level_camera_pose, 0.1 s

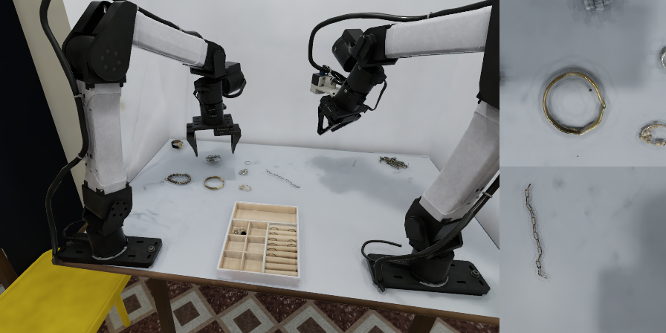R 197 289 704, -25 87 42, 86 0 52, 40. L -94 360 724, 1 100 9, 99 -2 17, 91. Camera 467, 0 49 87, 100 0 0
R549572426475587542586500552040 L477590431501600509599498517091

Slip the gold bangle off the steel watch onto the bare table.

R549572426475587541586500552040 L476574432500596526600499504092
